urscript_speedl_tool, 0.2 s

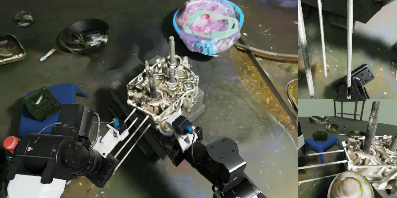R 3 488 256, -66 13 74, 74 -6 67, 46. L -145 527 168, 22 95 20, 80 -5 -60, 5. Camera 738, -6 81 59, 100 8 0

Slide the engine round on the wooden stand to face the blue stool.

speedl(in_tool([0.003, -0.005, 0.010, -0.04, 0.00, 0.00]), a=5) # right
rq_move(251) # right
speedl(in_tool([-0.001, -0.020, -0.002, -0.04, 0.01, 0.03]), a=5) # left
rq_move(255) # left
